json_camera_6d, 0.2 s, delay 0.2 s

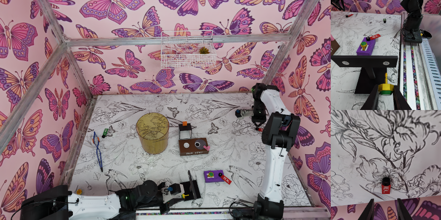R 515 73 1003, 28 67 69, 27 -74 61, 31. L 64 352 731, 90 13 41, 18 76 -63, 21. Camera 887, -2 -64 -77
{"right": {"position": [0.515, 0.073, 1.003], "rotation": [-0.921, -0.017, 0.389, 0.273, -0.741, 0.614], "gripper": 0.031}, "left": {"position": [0.064, 0.352, 0.731], "rotation": [0.388, -0.640, -0.663, 0.178, 0.758, -0.628], "gripper": 0.021}}

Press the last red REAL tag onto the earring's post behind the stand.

{"right": {"position": [0.524, 0.075, 1.002], "rotation": [-0.901, -0.001, 0.434, 0.292, -0.740, 0.606], "gripper": 0.032}, "left": {"position": [0.064, 0.352, 0.731], "rotation": [0.388, -0.639, -0.664, 0.177, 0.759, -0.627], "gripper": 0.011}}
